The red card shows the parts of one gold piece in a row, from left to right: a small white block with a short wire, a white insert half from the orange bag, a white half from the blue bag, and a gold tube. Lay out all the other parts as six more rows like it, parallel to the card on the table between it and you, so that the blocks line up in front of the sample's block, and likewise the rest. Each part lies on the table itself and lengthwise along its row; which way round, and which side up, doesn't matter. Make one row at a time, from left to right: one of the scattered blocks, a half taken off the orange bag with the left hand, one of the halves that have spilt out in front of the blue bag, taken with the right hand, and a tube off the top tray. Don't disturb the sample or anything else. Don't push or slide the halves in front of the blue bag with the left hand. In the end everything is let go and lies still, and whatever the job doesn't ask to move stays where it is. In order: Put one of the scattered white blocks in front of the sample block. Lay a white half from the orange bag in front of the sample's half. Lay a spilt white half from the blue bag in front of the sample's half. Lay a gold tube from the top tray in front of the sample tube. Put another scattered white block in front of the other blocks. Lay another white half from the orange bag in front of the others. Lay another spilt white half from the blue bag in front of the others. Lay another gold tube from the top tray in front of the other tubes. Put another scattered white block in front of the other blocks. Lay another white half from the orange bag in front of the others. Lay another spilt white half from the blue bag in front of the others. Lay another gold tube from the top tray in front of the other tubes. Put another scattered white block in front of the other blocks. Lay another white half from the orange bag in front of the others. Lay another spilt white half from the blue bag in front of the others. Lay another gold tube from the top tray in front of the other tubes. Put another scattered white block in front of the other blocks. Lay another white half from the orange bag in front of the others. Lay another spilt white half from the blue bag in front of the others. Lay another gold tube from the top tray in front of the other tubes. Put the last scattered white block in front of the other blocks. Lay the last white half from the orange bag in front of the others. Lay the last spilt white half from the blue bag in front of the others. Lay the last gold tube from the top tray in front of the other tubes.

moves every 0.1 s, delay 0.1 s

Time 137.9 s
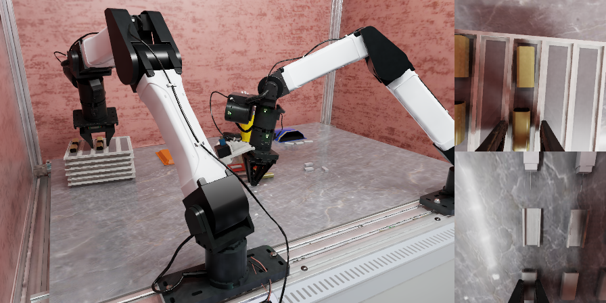C519 R518588446483598495468499595013 L416567458484591538592500539037

L499496502
L499496502
L499496502
L499496502
L499496502
L500496502
L500496502
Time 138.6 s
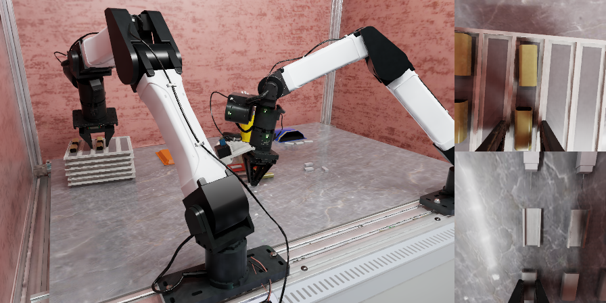C519 R518588446483598495468499595013 L416567458483591537592501539037

L500496502
L499497502
L500499502
L500499502
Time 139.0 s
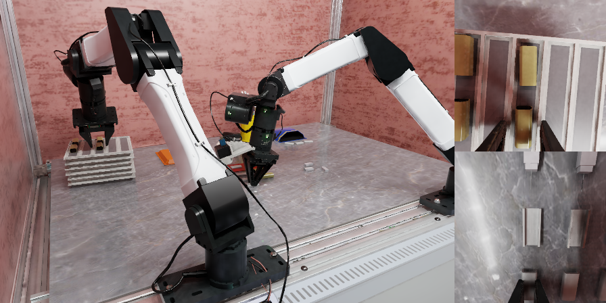C519 R518588446483598495468499595013 L416566458483591538592501539037

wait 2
R500499500500501500517
R500498500500501500517
R501487500500501500512
R501475500
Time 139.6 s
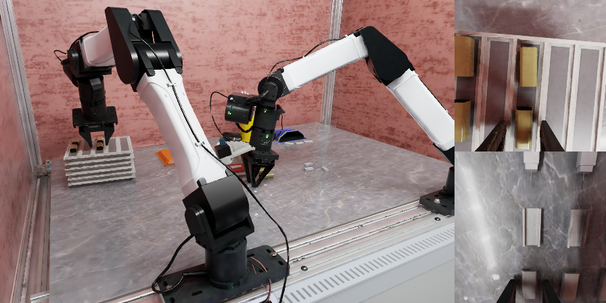C519 R518588446483598495468499595029 L415566458483591538592501539037

R506468505499500503500
R509461511498499508500
R517463518497498513500
R522467521496497516500
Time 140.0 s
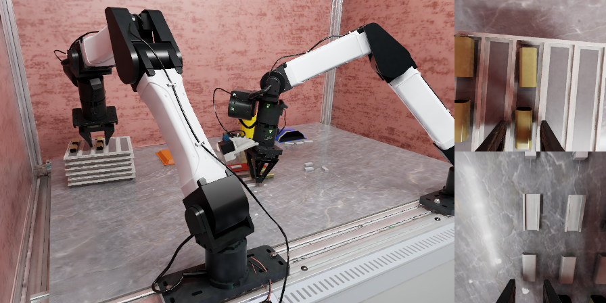C519 R522584448484598493469501595029 L416566458483591538592501539037

R519474522496495519500
R514479521496494521500
R512481520497493521500
R511481520497493522500
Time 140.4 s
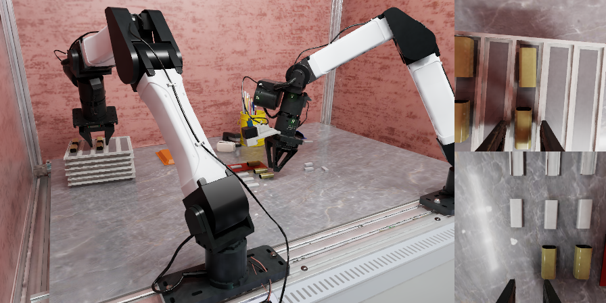C519 R534581456474596488469503595029 L416566458483591538592501539037

R511479521497493523500 L499500500500500500472
R512479521497492523500 L499500500500500500472
R512480521497492523500 L499500500500500500485
R513480520497492522500 L500500501500500500495
